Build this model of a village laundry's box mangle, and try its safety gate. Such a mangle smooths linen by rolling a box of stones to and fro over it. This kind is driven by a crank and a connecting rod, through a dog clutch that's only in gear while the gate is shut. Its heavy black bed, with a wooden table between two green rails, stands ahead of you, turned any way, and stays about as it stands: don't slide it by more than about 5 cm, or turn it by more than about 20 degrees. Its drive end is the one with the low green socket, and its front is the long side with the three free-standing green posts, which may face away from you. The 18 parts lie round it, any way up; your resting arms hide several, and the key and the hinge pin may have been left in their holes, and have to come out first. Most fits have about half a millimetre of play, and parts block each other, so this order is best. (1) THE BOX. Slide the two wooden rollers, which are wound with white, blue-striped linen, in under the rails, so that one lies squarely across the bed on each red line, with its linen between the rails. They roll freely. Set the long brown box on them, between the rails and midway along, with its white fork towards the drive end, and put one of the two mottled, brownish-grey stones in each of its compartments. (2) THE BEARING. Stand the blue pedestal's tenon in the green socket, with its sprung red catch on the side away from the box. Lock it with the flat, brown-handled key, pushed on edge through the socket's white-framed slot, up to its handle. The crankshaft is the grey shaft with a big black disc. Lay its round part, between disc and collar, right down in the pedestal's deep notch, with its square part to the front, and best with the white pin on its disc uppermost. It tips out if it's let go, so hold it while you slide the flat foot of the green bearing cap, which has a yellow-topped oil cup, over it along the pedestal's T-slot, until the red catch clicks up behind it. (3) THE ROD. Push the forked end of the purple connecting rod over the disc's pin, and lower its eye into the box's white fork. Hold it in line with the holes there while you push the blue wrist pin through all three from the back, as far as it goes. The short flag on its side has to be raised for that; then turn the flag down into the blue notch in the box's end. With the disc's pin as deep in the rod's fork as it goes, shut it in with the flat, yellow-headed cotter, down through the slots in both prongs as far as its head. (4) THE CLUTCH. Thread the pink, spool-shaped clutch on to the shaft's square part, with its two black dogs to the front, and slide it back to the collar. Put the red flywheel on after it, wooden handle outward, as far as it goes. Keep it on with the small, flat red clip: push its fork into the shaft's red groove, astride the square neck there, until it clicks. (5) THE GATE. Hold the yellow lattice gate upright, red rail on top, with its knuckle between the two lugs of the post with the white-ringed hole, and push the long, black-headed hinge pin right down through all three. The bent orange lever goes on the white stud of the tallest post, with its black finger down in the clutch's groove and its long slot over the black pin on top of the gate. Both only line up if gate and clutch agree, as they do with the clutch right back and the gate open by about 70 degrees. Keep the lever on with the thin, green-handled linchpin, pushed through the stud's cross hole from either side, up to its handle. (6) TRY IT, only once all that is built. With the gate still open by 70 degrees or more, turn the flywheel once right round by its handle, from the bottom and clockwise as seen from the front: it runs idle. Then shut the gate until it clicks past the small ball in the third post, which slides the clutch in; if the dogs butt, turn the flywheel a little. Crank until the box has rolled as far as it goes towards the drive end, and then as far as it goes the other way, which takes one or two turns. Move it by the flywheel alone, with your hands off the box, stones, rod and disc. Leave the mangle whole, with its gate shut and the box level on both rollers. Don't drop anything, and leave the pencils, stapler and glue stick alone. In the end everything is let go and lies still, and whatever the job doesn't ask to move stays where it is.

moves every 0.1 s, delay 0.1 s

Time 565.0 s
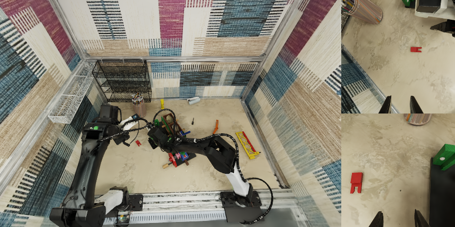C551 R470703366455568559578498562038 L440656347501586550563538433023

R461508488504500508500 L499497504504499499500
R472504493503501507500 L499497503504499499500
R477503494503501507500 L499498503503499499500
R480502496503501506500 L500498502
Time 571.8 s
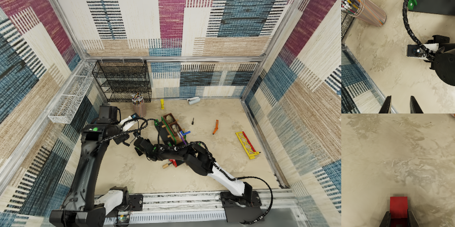C551 R448719364448562559576502565020 L440655348502584553564540435023

R506466494
R502467496502500503500
R498467498503500505500
R497467499503500506500
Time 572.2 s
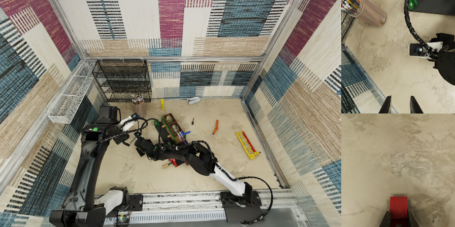C551 R450719363450565557576500565020 L440655348502584553564540435023

R496467499503500506500
R496467499503500506500
R494468500503500506500
R494472500503500505500
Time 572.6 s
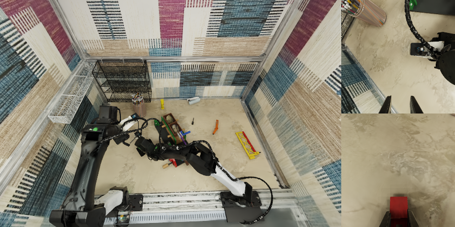C551 R450715362449564558576501565020 L440655348502584553564540435023

R496482500502500504500
R498494501
R500501502
R501504502
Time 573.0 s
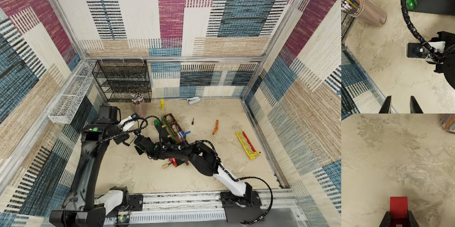C551 R449710362447561559575503566020 L440655348502584553564540435023

R501504502
R501504501
R501504501
R501504501
R501504501
R501504501
R501504501
R501504501
R500504494503494494500 L500500500500500500523
R499503487506488489500 L500500500500500500523
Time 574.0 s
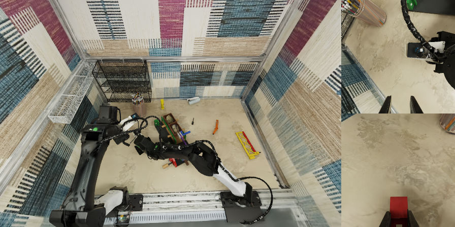C551 R449709362447561559575502566020 L440655348502584553564540435033

R498502479508483485500 L500500500500500500512
R497499472509480484500
R496496466510478484500
R496491464510476484500
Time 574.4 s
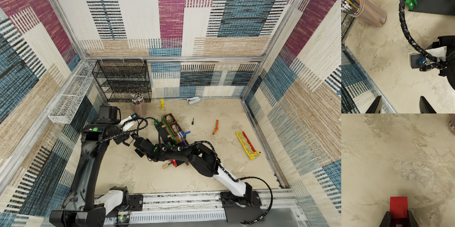C551 R449713357447564556564486576020 L440655348502584553564540435045

R495483466510476486500
R495479468510476487500
R497478469511476488500
R499480469512476487500
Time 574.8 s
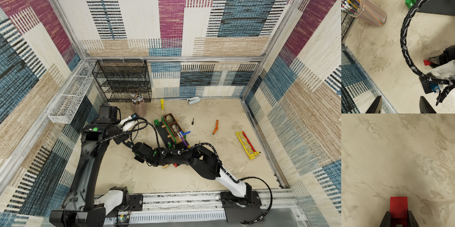C551 R447710349445566551544471585020 L440655348502584553564540435045

R501477471515478489500
R502473474517480491500
R508463481520484495500
R511451489524488499500
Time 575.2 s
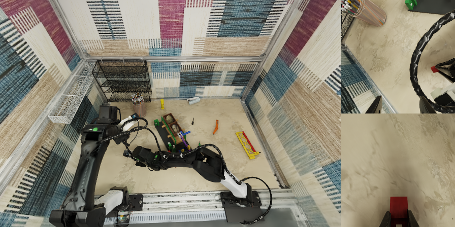C551 R449708340443566549522455587020 L440655348502584553564540435045

R518444497525494504500
R521441502525498507500
R518446503522500508500
R521450503520503508500 L504503499498500497500
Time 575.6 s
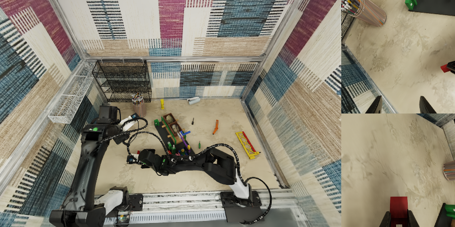C551 R457698339441556558518439577020 L440655348502584553564540435045

R524453503519504508500 L509506499496500494500
R525458501516504507500 L511507498495500492500
R528458501516505508500 L518511497493500488500
R531458501516505508500 L523513496491500485500
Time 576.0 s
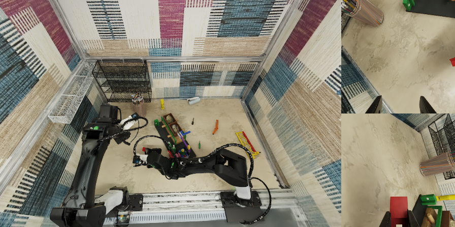C551 R466689340441544568522428566020 L441657348504586551566536434045

R531463500514505507500 L524513496491500484500
R532464499514505507500 L525514496490500484500
R534465499513506508500 L524513495489500484500
R538467497513506507500 L525514494488500484500
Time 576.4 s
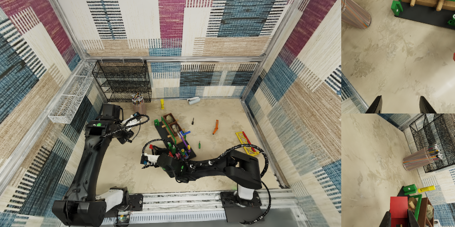C551 R479682340444531577529420553020 L447660347516589543571520433045

R526472498510505506500 L519510494491500487500
R526473498509505506500 L519509494491500487500
R530476497509505506500 L521508493490499486500
R538480496509505505500 L522511493488499486500
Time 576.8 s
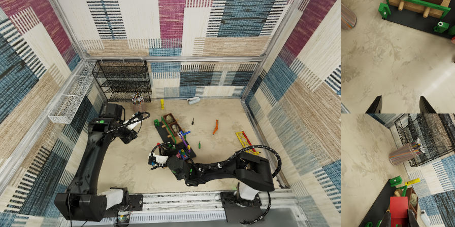C551 R489677339448523583534417544020 L452663347525590536574506433045

R540481495509506505500 L525513492485498484500
R539482495509506505500 L528512490483498482500
R531487494506504504500 L530511489481497480500
R522491495504502502500 L531510488480496479500
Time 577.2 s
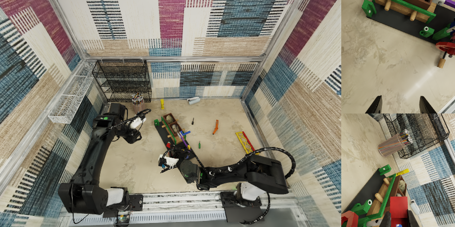C551 R503676337453516587537414535020 L458667346537590524575487435045

R510491496503501502500 L531508487479496479500
R503492497 L531506486479495479500
R500493497 L530504486478495480500
R499494498 L530502486478494480500
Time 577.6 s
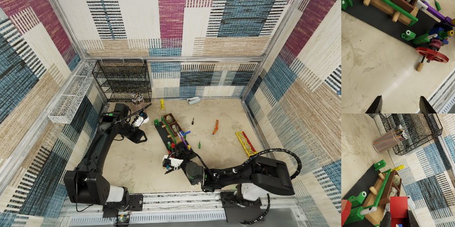C551 R506675337455514588538414533020 L465670344551585511574463444045

R499495497 L529501487477494481500
R499495497 L528500487477494481500
R499496498 L527499487476494482500
R499497499 L526497487476493482500
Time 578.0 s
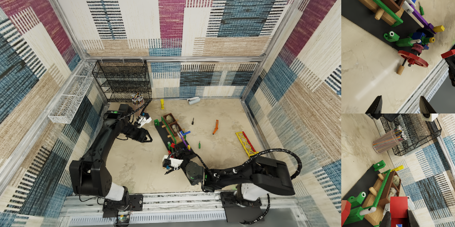C551 R505674337454513588538414533020 L472671343563578499570443458045

L525495487475493482500
L524494488475493482500
L523493489474493483500
L523492490474493483500
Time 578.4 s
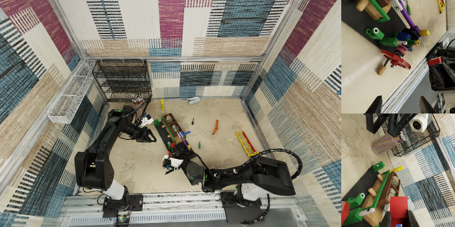C551 R505673337454513588539414533020 L478672342573567488564427477045

L522491491474493484500
L521490492473492484500
L520489493473492484500
L520489494472491485500
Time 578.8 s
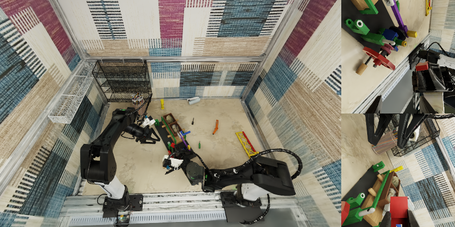C551 R505673337454513588539414533020 L483671342582555481555417498045

L520489496473491485500
L519490498474492486500
L515491498478493488500
L513494496482495491500
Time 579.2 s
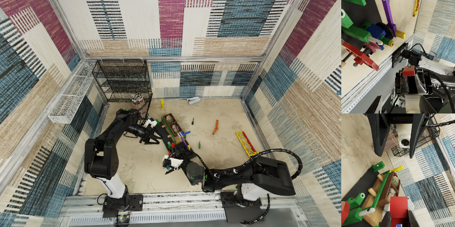C551 R505673337454513588539414533020 L487670342588542478546413519045

L512495495485496493500
L512498493486498493500
L512501493487498494500
L510503493487498495500
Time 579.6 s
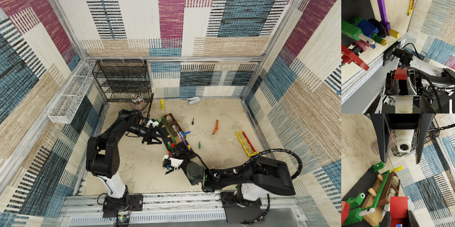C551 R505673337454513588539414533020 L490669342590537476542413526045

L507503494489498495500
L505501495491499496500
L503501495493499496500
L503501494493499497500
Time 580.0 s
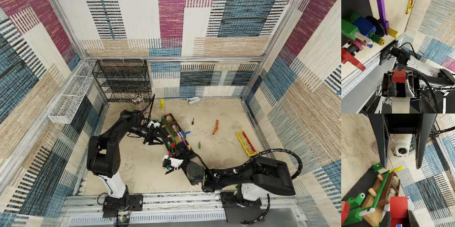C551 R505673337454513588539414533020 L491669342590535476541414530045

L503501494493499497500
L502501494493499497500
L502500495495500497500
L501499496496500498500
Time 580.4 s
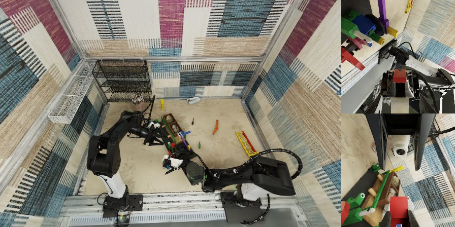C551 R505673337454513588539414533020 L492669342591533475540414533045

L501500497497500499500
L500500497
L500500498
hold
